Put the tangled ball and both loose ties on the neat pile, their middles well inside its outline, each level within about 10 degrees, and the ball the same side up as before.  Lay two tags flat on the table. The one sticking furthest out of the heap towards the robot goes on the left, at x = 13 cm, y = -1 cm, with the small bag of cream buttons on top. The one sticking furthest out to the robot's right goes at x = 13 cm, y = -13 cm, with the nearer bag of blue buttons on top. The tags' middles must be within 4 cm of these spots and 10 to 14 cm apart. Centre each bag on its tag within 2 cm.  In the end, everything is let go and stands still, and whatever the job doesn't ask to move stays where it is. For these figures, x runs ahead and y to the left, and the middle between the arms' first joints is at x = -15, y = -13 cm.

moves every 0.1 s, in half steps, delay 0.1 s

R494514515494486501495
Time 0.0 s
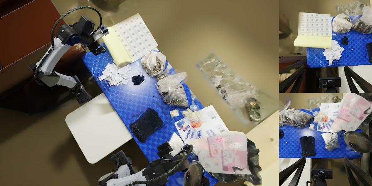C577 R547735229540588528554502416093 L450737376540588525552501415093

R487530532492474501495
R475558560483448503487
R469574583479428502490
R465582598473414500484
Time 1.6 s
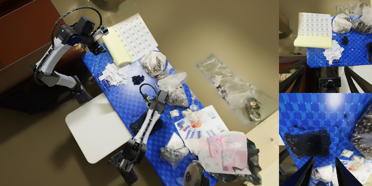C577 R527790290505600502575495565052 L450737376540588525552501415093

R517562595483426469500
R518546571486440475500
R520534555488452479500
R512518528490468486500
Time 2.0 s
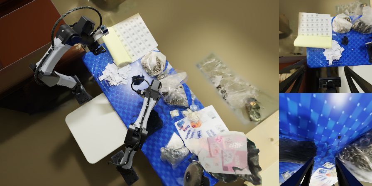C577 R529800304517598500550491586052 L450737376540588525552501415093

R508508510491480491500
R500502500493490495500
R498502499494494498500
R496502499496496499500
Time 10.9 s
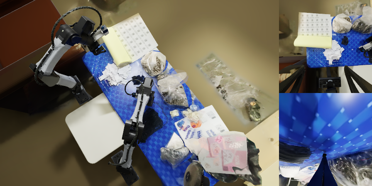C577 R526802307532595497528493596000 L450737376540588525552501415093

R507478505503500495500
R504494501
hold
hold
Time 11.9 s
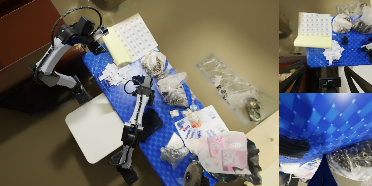C577 R527799307534594498529491595000 L450737376540588525552501415093

R464498423502542504500
R452494401503556507500
R449496406504564505500
R453500418505566506500
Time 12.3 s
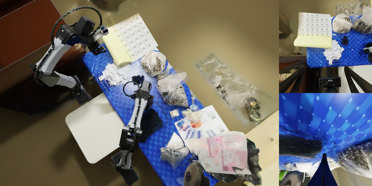C577 R522797294532594491549491587000 L450737376540588525552501415093

R460518438500548507500
R466532447494530508500
R474542467490516508500
R479548481487508508500
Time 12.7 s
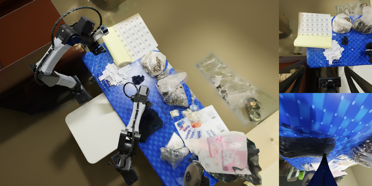C577 R518799286529594485565492576000 L450737376540588525552501415093

R484548491488504506500
R485558490484502509500
R487552491487502508500
R487538494491502506500
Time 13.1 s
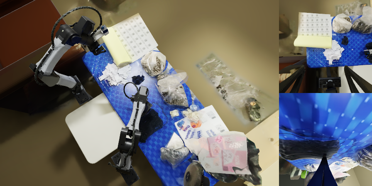C577 R518803285528594480566496575000 L450737376540588525552501415093

R488526496494502505500
R488524496495502507500
R488524496495500507500
R488524496494500505500
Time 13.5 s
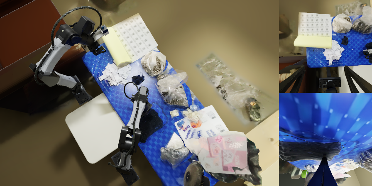C577 R518804286528594480566496575000 L450737376540588525552501415093

R491522496495500504500
R492516497
R496508499
R498502499
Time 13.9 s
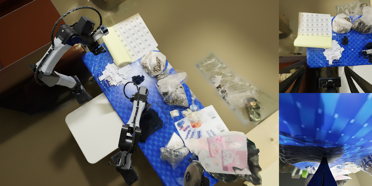C577 R516806285526594478566499575000 L450737376540588525552501415093

hold
hold
R500502497500500500520 L495520504500494500494
R500502497500500500520 L489542509499488502494
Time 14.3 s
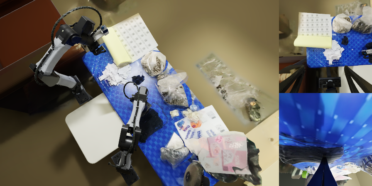C577 R516806285526594479566499575007 L450737376539589525552501415091

R501468496508500499513 L479578517497478500489
R502432494518500495500 L476594527501470496489
R512418486528506495500 L471606538505462493489
R523408484537512496500 L475608546507458490489
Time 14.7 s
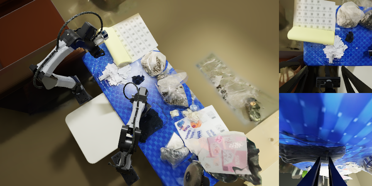C577 R516803284527595482566496575020 L444756376531592523562499421076

R538424473549534503500 L478608553510456490489
R554444462556554510500 L480608557511454488489
R569462451566570514500 L481606558512454489489
R574466454575576516500 L481606558512454489489
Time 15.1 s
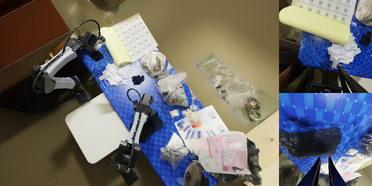C577 R522795275521598498582484555020 L438779379523594526577498436060

R580476466579578516500 L484592557514458490489
R587482480579578516500 L487584557512462489489
R598486500576580514505 L493564551511468491489
R605486510571580513505 L495550545511474491489
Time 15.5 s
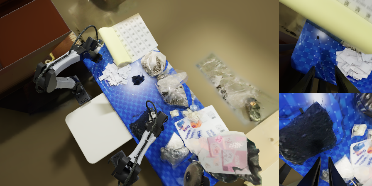C577 R535796263516597519598482508022 L433796383518594530588499452044

R612484522555588509519 L502522536512482494489
R618484527539596508516 L502506528511488495493
R625494534528600510523 L504496522508492496500
R634496535520606509516 L502498514507496497500
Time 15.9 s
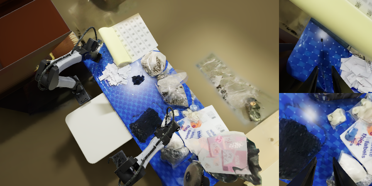C577 R549798264519594527592492462048 L433799387518592534590498457033

R634492528515602506508 L500500510
R630492520511598505500 L499500509
R602492511508582506500 L497502505
R583494504505568503500 L496502502
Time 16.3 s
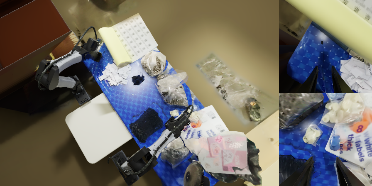C577 R567800270525594522566500425056 L434799388519591536591498458033

R551492494502546501500
R534490490501528498500
R524486490501516496500
R525484493502510494500
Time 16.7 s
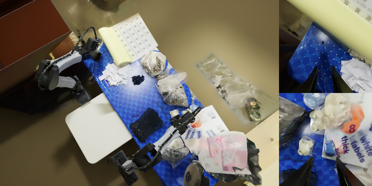C577 R570801270524595518553502415056 L433799388518591537591499458033

R528484495501508491500
R528482495501506491500
R527484497501506491500
R517490500502504494500
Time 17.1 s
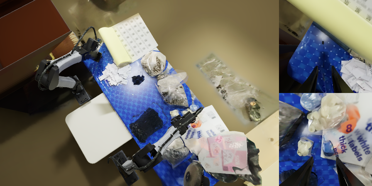C577 R572800269527595517550501414056 L433799388518591537591499458033

R509496501
R505498503
R505498503
R502498504
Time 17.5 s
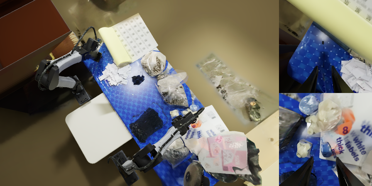C577 R573799269528595517549501413056 L433799388518591537591499458033

hold
hold
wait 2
L500518500
L498538499
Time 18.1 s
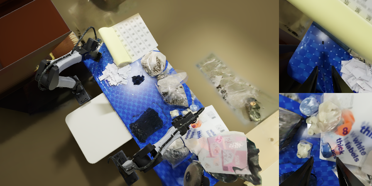C577 R574799269528594517549501413056 L433799388518591537591499458033

L498552499500500503500
L502552504
L506536512504502501500
L510526517503502502500
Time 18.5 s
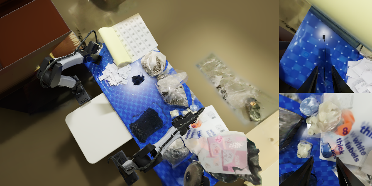C577 R574799269529594517549501413056 L431809386515593533591500458033

L511516515
L511512512500502503500
L509508511499502502500
L508510510
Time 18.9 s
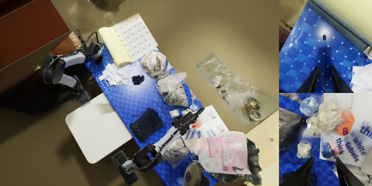C577 R574799269529594517549501413056 L432812387514593533591501459033

L507510505
L504510498
L502510494495502504500
L503510492493502503500
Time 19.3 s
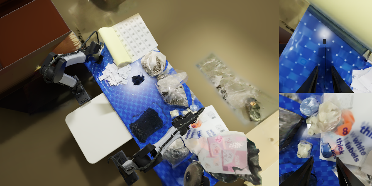C577 R574799269529594517549501413056 L432812389515593535591501459033

L503510492493502503500
L500510493493502503500
L500510490495502504500
L500510490493502503500
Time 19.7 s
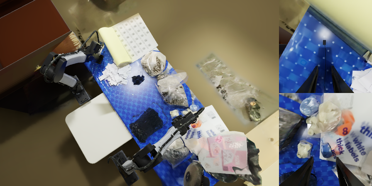C577 R574799269529594517549501413056 L433812389514593535591501459033

L498510489493502503500
L497510490493502503500
L496510488495502504500
L496510488495502504500
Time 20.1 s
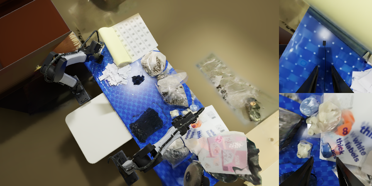C577 R574799269529594517549501413056 L433812390514593535591501459033

L495510489495502504500
L495510489493502503467
L496510488493502503467
L495510487493502503488
L496510485494502501500
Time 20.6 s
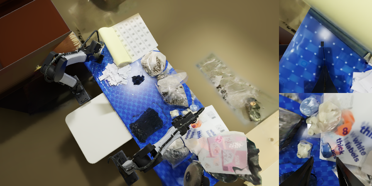C577 R574799269529594517549501413056 L433812390514593535591502459000

L496510485494502501500
L496510485494502501500
L496510485494502501500
L496510485494502501500
L496510485494502501500
L496510485494502501500
L496510485494502501500
L496510485494502501500
L496490485501502498500
L496468485507502493500
L500446483514502488500
L511422488523502482500
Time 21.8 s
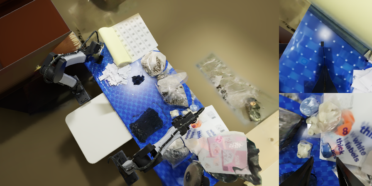C577 R574799269529594517549501413056 L431811387514593535591502459000

L527420500524502480500
L532434500520500482500
L520460502511498488500
L513470506509496491500
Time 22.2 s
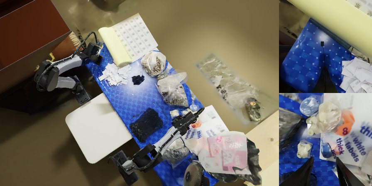C577 R574799269529594517549501413056 L434803385521589540590499456000

L508470513510494492500
L511468515511496491500
L510468517513496492500
L511466520513496492500
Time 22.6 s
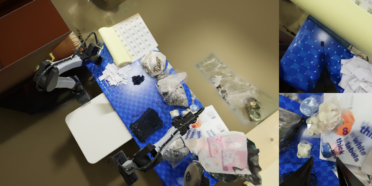C577 R574799269529594517549501413056 L434803384520589540590498457000

L510470517513498492500
L509476516509498494500
L508484513508500496500
L506488512
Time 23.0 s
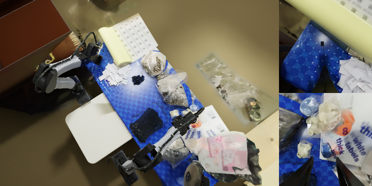C577 R574799269529594517549501413056 L435801386522587543591498458000

L506492509
L504494505
L502496504
hold
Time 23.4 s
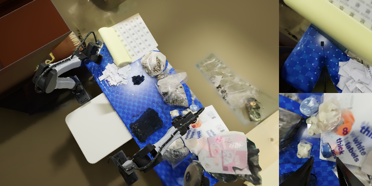C577 R574799269529594517549501413056 L435800387523586545591498458000

hold
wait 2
L509496477497500498500
L518490457
L533486418492510497500
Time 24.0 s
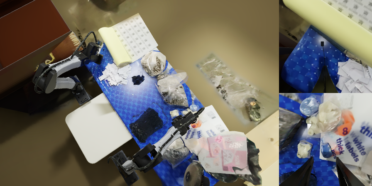C577 R574799269529594517549501413056 L438798385525585546590497456000

L534492392490516500500
L532502378490540508500
L524514375492562514500
L520526375496578519500
